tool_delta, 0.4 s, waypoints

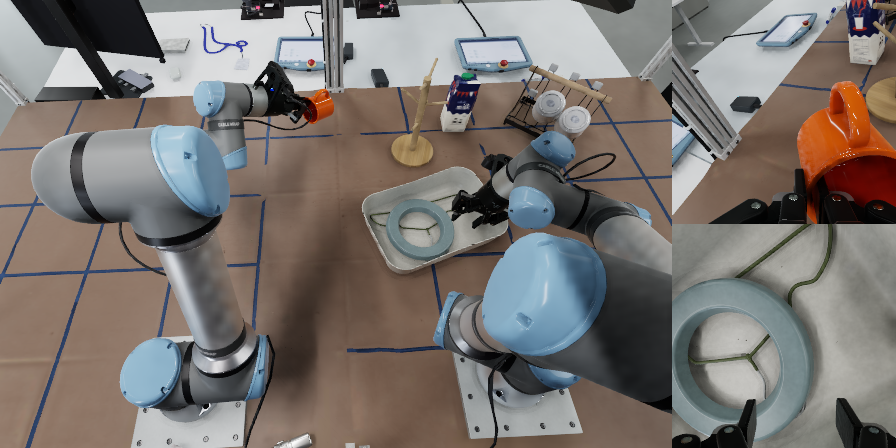R 326 834 498, -28 96 5, 93 28 -23, 58. L -98 706 813, 61 54 58, 52 28 -81, 9. Camera 940, -2 86 51, 100 2 0

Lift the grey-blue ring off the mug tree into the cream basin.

R500500501500500500501 L580544635534480484491
